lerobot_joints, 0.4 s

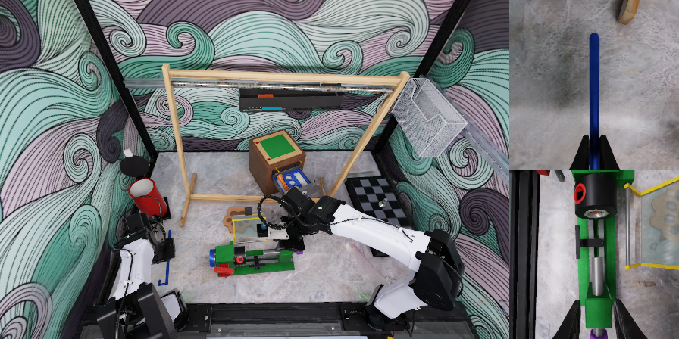R joints 48 89 69 -50 -19 -42, 184 -7 149, -3 46 -89, 100 7 0, 28. L joints 28 64 33 -45 9 13, 191 372 60, 28 -3 -96, 20 -98 9, 8. Camera -128 68 888, 65 0 -76, -1 -100 0
{"right_j1.pos": 48.0, "right_j2.pos": 88.6, "right_j3.pos": 69.0, "right_j4.pos": -50.3, "right_j5.pos": -19.3, "right_j6.pos": -42.3, "right_grip.pos": 31, "left_j1.pos": 27.6, "left_j2.pos": 63.7, "left_j3.pos": 33.1, "left_j4.pos": -45.5, "left_j5.pos": 8.7, "left_j6.pos": 13.3, "left_grip.pos": 9}

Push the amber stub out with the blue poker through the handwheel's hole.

{"right_j1.pos": 48.0, "right_j2.pos": 88.6, "right_j3.pos": 69.0, "right_j4.pos": -50.3, "right_j5.pos": -19.3, "right_j6.pos": -42.3, "right_grip.pos": 30, "left_j1.pos": 33.5, "left_j2.pos": 67.6, "left_j3.pos": 37.0, "left_j4.pos": -52.2, "left_j5.pos": 17.9, "left_j6.pos": 43.6, "left_grip.pos": 0}
